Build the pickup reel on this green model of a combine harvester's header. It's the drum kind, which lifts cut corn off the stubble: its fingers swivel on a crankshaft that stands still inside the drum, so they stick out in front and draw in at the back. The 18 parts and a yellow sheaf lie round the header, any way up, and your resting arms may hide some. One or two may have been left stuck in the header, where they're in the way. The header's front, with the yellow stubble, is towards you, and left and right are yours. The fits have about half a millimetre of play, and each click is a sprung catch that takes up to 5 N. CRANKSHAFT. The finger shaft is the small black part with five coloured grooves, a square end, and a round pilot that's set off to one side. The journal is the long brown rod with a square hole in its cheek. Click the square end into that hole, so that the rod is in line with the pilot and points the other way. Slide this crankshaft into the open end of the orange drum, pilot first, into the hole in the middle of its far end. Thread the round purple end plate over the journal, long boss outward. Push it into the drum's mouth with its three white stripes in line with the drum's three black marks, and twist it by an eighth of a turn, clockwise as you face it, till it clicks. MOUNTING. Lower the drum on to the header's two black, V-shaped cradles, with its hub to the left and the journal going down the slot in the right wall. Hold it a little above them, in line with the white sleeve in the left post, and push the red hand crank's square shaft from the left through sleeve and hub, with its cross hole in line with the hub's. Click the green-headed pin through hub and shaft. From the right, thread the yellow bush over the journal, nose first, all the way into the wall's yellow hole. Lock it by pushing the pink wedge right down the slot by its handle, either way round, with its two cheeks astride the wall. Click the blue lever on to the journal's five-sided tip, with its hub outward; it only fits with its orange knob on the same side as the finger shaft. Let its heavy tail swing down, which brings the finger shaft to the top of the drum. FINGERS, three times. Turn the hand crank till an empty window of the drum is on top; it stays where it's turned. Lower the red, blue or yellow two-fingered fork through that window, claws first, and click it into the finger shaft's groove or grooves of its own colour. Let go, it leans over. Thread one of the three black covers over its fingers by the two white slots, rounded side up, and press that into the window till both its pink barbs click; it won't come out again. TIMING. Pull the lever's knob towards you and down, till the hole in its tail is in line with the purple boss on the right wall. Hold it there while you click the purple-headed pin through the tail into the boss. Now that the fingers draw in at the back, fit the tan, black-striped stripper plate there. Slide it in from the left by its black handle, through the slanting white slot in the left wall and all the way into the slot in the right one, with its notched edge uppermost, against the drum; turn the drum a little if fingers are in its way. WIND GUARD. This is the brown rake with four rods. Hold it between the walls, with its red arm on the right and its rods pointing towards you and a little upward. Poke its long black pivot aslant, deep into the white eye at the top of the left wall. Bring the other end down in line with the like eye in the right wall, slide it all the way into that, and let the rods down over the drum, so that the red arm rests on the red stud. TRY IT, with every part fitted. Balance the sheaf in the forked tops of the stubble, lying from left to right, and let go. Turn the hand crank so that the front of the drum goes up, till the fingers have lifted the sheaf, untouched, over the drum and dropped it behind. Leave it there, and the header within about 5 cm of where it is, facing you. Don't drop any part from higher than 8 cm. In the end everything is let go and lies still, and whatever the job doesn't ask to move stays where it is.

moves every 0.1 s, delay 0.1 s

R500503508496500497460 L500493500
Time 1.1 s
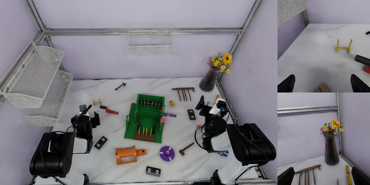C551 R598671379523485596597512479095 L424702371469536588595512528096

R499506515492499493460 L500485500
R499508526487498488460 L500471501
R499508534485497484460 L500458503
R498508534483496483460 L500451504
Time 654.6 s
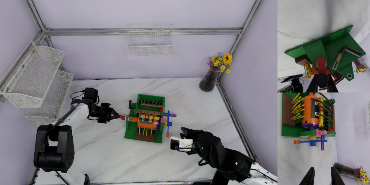C551 R549674332464550579510418556026 L471694364565572523516457589016

L503497513
L503499513
L504500514
L504501514
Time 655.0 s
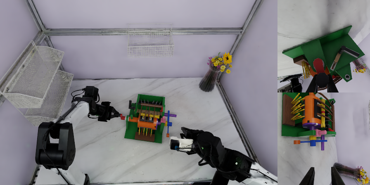C551 R549674332464550579510418556026 L471693365565572522516458589016

L504503515
L504505514
L504507514
L504508514503499501490
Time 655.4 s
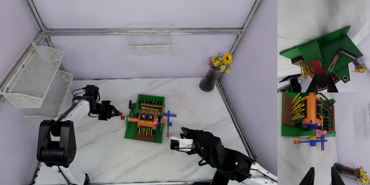C551 R549674332464550579510418556026 L471694367566572522516458589016

L504511514503499501490
L503512514
L502513513
L502513512
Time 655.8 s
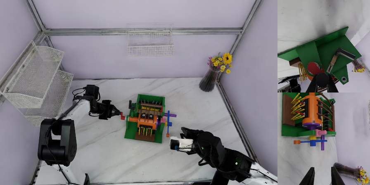C551 R549674332464550579510418556026 L472694369566571523516456589016

L502513510
L502513509
L501512508
L501512508
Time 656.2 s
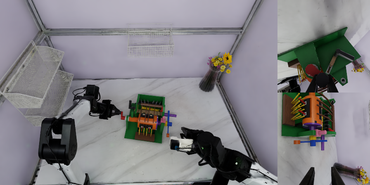C551 R549674332464550579510418556026 L472695370567571524516456588016

L501512508
L501512507
L500510506
L500508503
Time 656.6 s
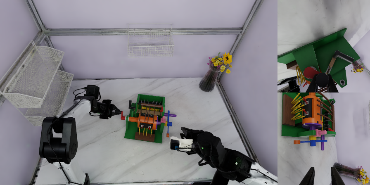C551 R549674332464550579510418556026 L472696371567570524515455588016

L500506502
L499505501
L499504500
L499503500
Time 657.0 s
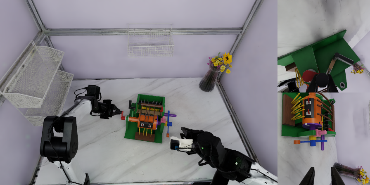C551 R549674332464550579510418556026 L472697372566571525515455588016

L499503499
L499503499
L499502499
L499502499
L499502499
L499502499
L499502499
L499502499
L499502499
L499502499
L499501499
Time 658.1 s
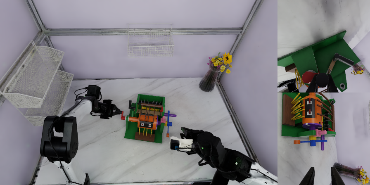C551 R549674332464550579510418556026 L472697372565571525515455588016

L499501499
L499501499
L499501499
L499500499500500500529
L500499499500500500529
L500499499500500500524
L500501495
L499500492496501500500
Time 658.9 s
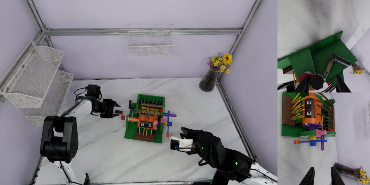C551 R549674332464550579510418556026 L472697374565571528515452586044

L498499491496501500500
L493494489496501500500
L489489487496501500500
L481480483496501500500
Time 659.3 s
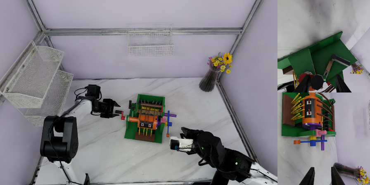C551 R549674332464550579510418556026 L472697374565571528515453587044

L475469482497502500500
L471458480
L471452478500503498500
L477456474499504498500
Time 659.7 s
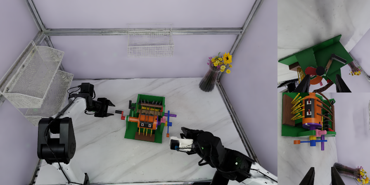C551 R549674332464550579510418556026 L462690373562573528514454588044

L481462473498504497500
L490471474497505497500
L495476477497504497500
L500480480498504497500
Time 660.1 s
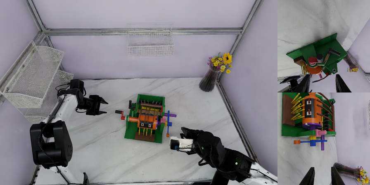C551 R549674332464550579510418556026 L456684370562573528514455588044

L502482483499503496500
L502482486500503496500
L502482488500502496500
L502483488500502497500
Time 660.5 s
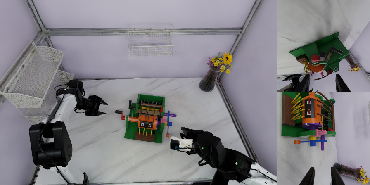C551 R549674332464550579510418556026 L456684368563574526516456588044

L502483489500502497500
L502484490500502497500
L502490493
L501497495
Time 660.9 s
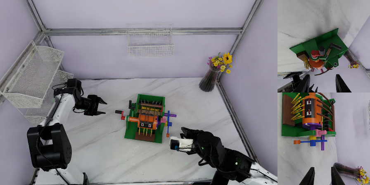C551 R549674332464550579510418556026 L456680367564572526516454587044

L501502496
L500502499
L499502500
L499502501
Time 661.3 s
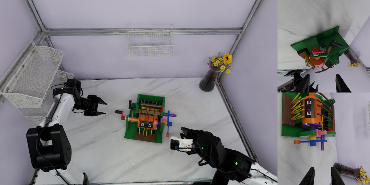C551 R549674332464550579510418556026 L456679365566571524516455588044

L499502501
L500502501
L500502501
L500502501
L500502501
L500502501
L500502501
L500502501
L500502501
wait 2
